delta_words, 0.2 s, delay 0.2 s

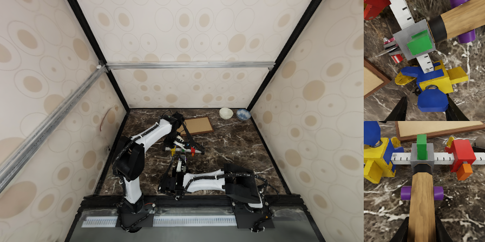R 1 742 248, 6 61 79, 100 2 -8, 28. L -59 687 370, -1 100 5, -47 4 -88, 50. Camera 799, 0 77 63, 100 0 0

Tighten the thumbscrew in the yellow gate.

R close 28 L right 3 up 4 near 8 tipnear 1 ccw 47 tipright 2 open 1
